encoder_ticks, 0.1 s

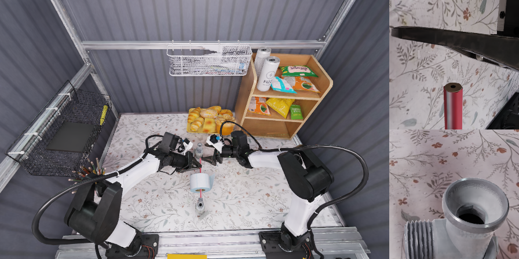R joints 24 111 54 25 -46 -22, 373 -1 92, 25 91 -35, 96 -27 -3, 82. L joints -26 91 55 -20 47 -38, 276 36 126, 4 -82 -58, -7 -58 81, 7. Camera -60 57 791, 64 -1 -77, -2 -100 -1
2320,3316,2667,2336,1521,1797,82,1756,3088,2678,1816,2583,1619,7

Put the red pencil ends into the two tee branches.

2339,3345,2691,2361,1558,1813,82,1756,3088,2678,1816,2583,1619,0
